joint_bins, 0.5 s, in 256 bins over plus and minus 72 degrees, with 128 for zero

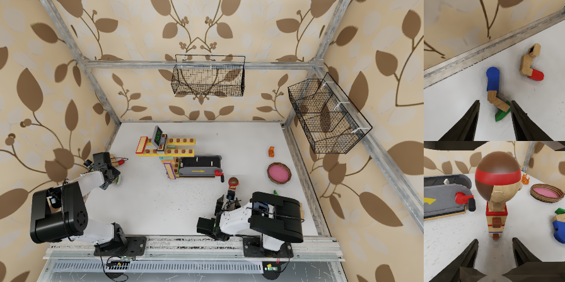R joints 78 94 29 -30 67 95, 191 -156 58, 89 -23 -40, -25 -97 0, 58. L joints 17 85 38 -12 -20 -38, 295 458 61, 36 48 -80, 86 -50 9, 53. Camera -112 -76 867, 63 1 -78, 1 -100 0

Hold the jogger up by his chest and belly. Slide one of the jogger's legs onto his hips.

128 128 128 129 128 128 157 128 128 128 128 128 128 144
